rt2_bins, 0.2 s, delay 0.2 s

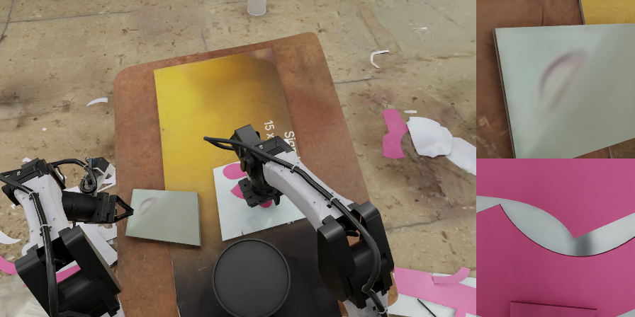R 442 -19 233, 19 -8 -98, 31 -94 14, 41. L 414 327 257, 23 -56 -79, -28 -82 50, 53. Camera 21 76 1038, 56 -4 -83, -8 -100 0

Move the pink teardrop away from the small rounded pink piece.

0 130 141 127 132 127 104 150 128 128 128 128 128 128 107
